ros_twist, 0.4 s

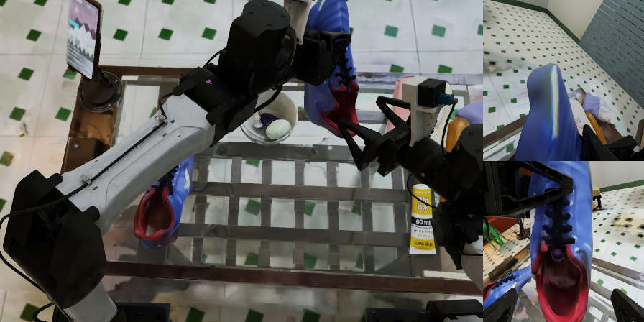R 321 -152 215, 72 67 -19, 59 -73 -35, 94. L 420 -97 279, 61 -71 -35, -59 -70 40, 45. Camera 0 0 869, 35 6 -94, 2 -100 -5

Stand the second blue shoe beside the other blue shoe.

right_twist: {linear: {x: 0.001, y: 0.000, z: 0.001}, angular: {x: 0.00, y: -0.01, z: 0.00}}
right_gripper: {position: 0.095}
left_twist: {linear: {x: 0.000, y: 0.000, z: 0.003}, angular: {x: -0.01, y: 0.00, z: -0.01}}
left_gripper: {position: 0.001}
